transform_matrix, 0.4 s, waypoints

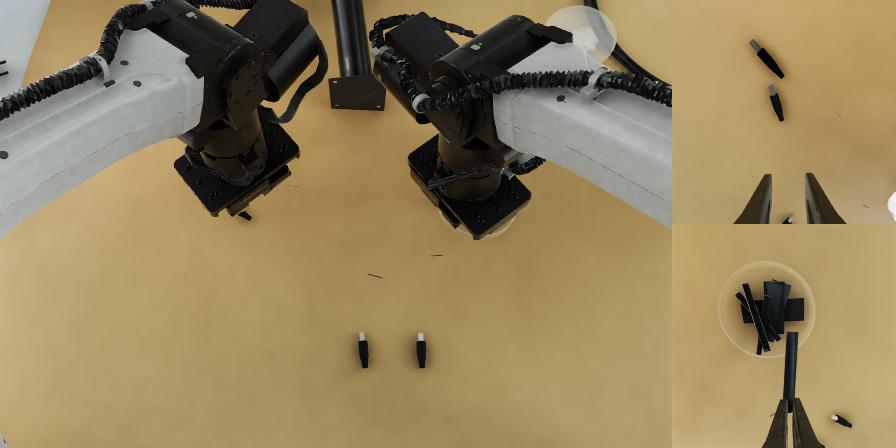R 287 -120 85, 4 -10 -99, -81 -59 3, 4. L 306 100 86, 5 0 -100, 63 -77 3, 24. Camera 2 -3 711, 40 2 -92, 1 -100 -1
right matrix: 0.589 -0.808 0.038 0.287 -0.802 -0.589 -0.096 -0.120 0.100 0.026 -0.995 0.085; gripper: 0.004
left matrix: 0.773 0.632 0.053 0.306 0.633 -0.774 0.001 0.100 0.042 0.033 -0.999 0.086; gripper: 0.024

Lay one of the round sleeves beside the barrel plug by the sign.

right matrix: 0.762 -0.629 0.154 0.216 -0.614 -0.778 -0.135 -0.111 0.205 0.008 -0.979 0.097; gripper: 0.001
left matrix: 0.602 0.799 -0.010 0.328 0.799 -0.602 0.004 0.131 -0.003 -0.010 -1.000 0.055
